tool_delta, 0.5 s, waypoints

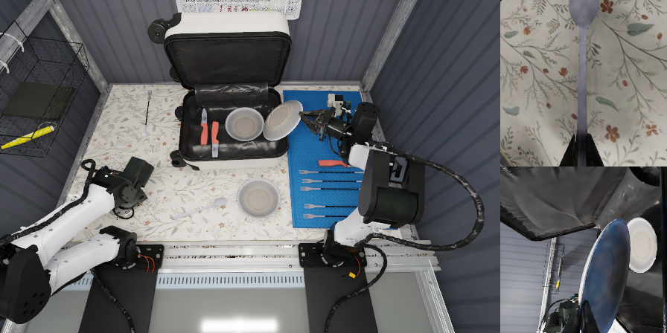R 167 615 556, -85 6 53, 13 99 10, 5. L -386 776 332, -43 86 27, 69 12 71, 9. Camera 827, 1 86 52, 100 -1 0

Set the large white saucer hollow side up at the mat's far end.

R504473491500498499495 L500500499500499500491
